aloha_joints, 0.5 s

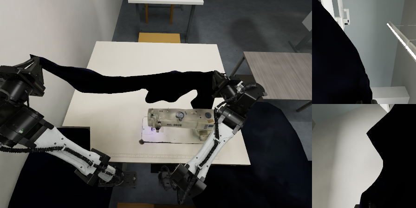R joints -39 77 89 -17 -57 105, 357 -281 487, 95 30 -4, -13 30 -94, 9. L joints 64 91 145 -52 68 -91, 251 322 632, 100 -8 2, -2 -2 100, 8. Camera -83 -32 953, 52 0 -85, 2 -100 2
[1.114, 1.583, 2.530, -0.910, 1.192, -1.590, 0.09, -0.688, 1.335, 1.561, -0.301, -0.991, 1.840, 0.09]

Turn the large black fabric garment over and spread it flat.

[1.119, 1.571, 2.476, -0.908, 1.185, -1.606, 0.00, -0.687, 1.338, 1.559, -0.305, -1.000, 1.852, 0.00]
